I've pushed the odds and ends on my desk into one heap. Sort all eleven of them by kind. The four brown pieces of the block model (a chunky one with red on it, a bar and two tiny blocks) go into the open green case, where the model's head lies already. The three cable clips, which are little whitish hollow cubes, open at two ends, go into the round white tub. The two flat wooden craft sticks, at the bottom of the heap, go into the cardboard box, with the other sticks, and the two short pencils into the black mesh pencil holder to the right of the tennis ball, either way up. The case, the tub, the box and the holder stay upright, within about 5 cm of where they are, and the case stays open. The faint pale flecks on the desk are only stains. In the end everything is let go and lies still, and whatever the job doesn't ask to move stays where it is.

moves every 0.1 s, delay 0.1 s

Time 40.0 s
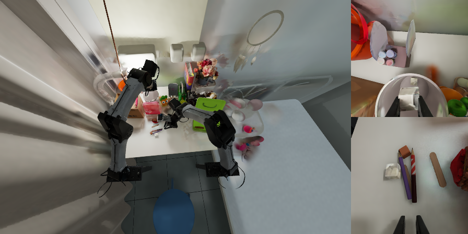C565 R484675311438571467482528594016 L457638373482585550597508521022

R493494503500499505500 L501497501
R493494503500499505500 L501498500
R494495502500499504500
R495496503
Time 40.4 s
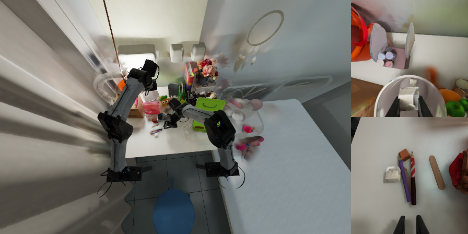C565 R483674311436569467481528594016 L457638374483584551597507521022

R497498502
R499499501
L500499498
L500499498
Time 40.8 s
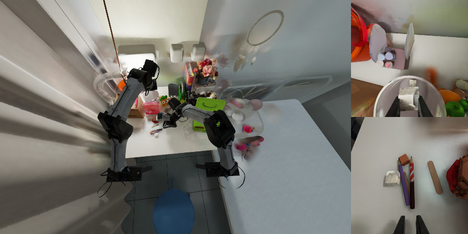C565 R482673312435568466480527594016 L457638374483584551597507521022

L500498498
L500498499
L500497499
L500496499
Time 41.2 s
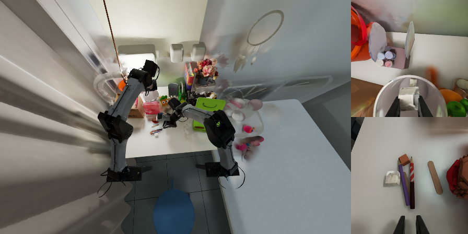C565 R482673312435568466480527594016 L457639374483584551597507521022

L500496499
R497504499502499500500 L500496499
R493508498504499501500 L500496499
R492511498504498501500 L500496500
R493514496504499501500 L500497499
R498517497 L500497500
R501517498 L500497500
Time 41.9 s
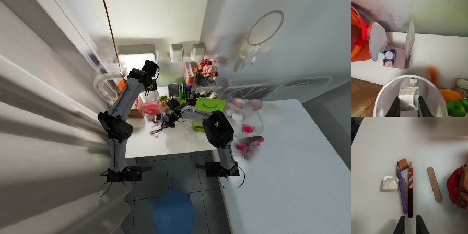C565 R479674311434568468478523595016 L457638374483584551597507521022

R501513499
R502510499
R503508498 L500509500498500498490
R503507497 L500520499495500497490
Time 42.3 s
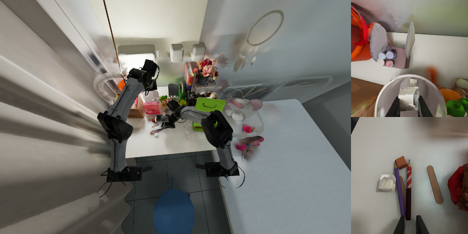C565 R479676312433567468477522595016 L457638373483584551598507521022

R503507497 L500535498491501496490
R503507497500500497500 L499548497488501495490
R500506497 L497557498486501495490
R497504497 L496564499485501494490
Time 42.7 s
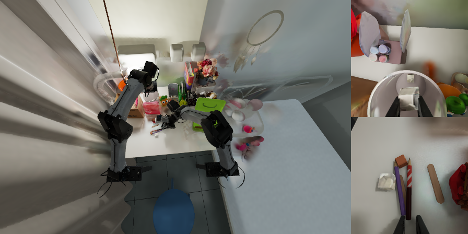C565 R479677311434568468477522595016 L458643372487588546598504519022

R494503497 L497564501486501495490
R493502498 L498565500486502496490
R492501500 L499560500487502497490
R491499502 L499553499488502498490
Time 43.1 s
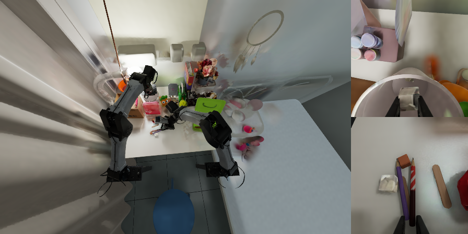C565 R478678309435569467477523595016 L458653371493592538598500518022

R493498503 L498543499491501499490
R494498503 L497534500493500500490
R496498504 L496527500495500500490
R497499504 L496526500495500500490
